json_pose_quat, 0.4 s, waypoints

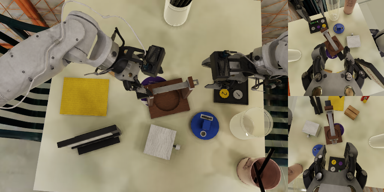R 455 -189 199, -7 73 -68, 99 13 3, 60. L 417 -31 228, -19 -74 -64, -96 27 -3, 53. Camera 215 -20 915, 23 2 -97, 7 -100 0
{"right": {"position": [0.455, -0.189, 0.199], "rotation": [0.292, -0.601, -0.691, -0.274], "gripper": 0.060}, "left": {"position": [0.417, -0.031, 0.228], "rotation": [0.330, 0.542, -0.726, 0.265], "gripper": 0.053}}

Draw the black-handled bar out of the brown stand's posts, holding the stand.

{"right": {"position": [0.447, -0.173, 0.190], "rotation": [0.309, -0.556, -0.737, -0.230]}, "left": {"position": [0.450, 0.053, 0.193], "rotation": [0.354, 0.565, -0.684, 0.295]}}
